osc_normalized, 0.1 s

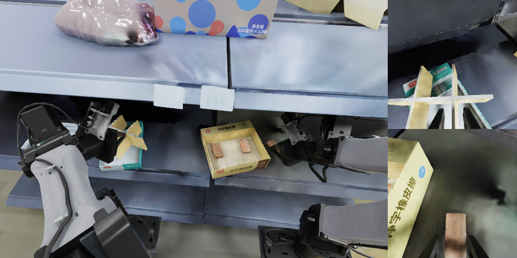R 279 -209 27, 60 35 -72, 50 -87 0, 35. L 213 266 115, 79 -26 -55, -34 -94 -4, 24. Camera -125 41 574, 64 3 -77, 8 -100 2

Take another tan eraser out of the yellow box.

[0.041, 0.010, 0.094, 0.015, -0.103, -0.010, 0.22, 0.000, 0.000, 0.000, 0.000, 0.000, 0.000, 0.49]
